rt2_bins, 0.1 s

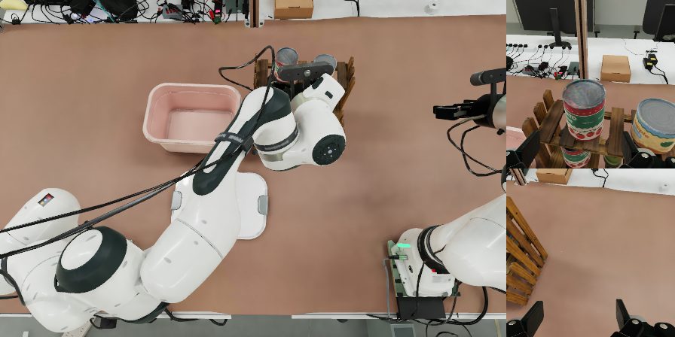R 343 -510 351, 57 11 -82, 19 -98 0, 82. L 442 -93 348, 85 11 -52, 13 -99 -1, 90. Camera -78 6 1063, 33 1 -94, 0 -100 -1

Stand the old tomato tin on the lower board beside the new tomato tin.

0 128 128 128 128 128 128 20 138 128 126 128 134 128 0
